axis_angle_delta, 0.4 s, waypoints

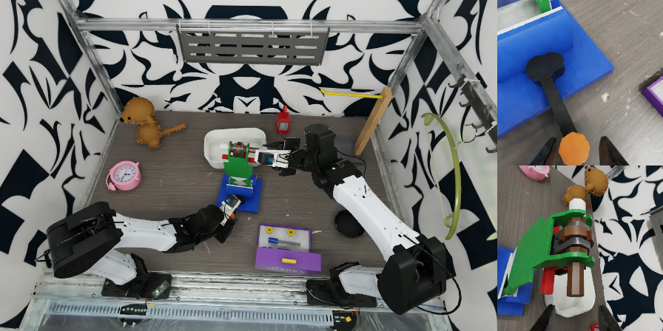R 323 -70 280, 50 76 -42, 71 -8 70, 34. L 214 36 49, 57 -48 -67, -65 -76 -2, 36. Camera -169 -36 925, 56 2 -82, 4 -100 0

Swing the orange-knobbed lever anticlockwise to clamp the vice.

right position: 0.0 0.0 0.0
left position: 0.5 -0.5 0.6; rotation: -0.92 -0.21 0.34 1.4; gripper: 3.6
